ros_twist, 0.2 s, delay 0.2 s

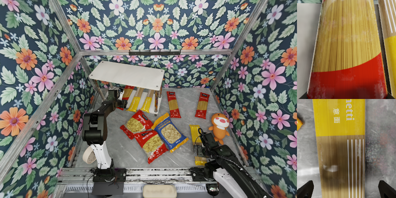R 127 -293 43, 30 -6 -95, -13 -99 2, 94. L 511 281 92, 65 -18 -74, -26 -97 1, 73. Camera -108 60 897, 63 0 -78, 0 -100 -1

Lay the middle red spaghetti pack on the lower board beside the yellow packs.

right_twist: {linear: {x: 0.003, y: -0.002, z: -0.041}, angular: {x: 0.00, y: -0.02, z: 0.02}}
right_gripper: {position: 0.095}
left_twist: {linear: {x: 0.003, y: -0.002, z: -0.005}, angular: {x: 0.00, y: 0.00, z: 0.00}}
left_gripper: {position: 0.033}
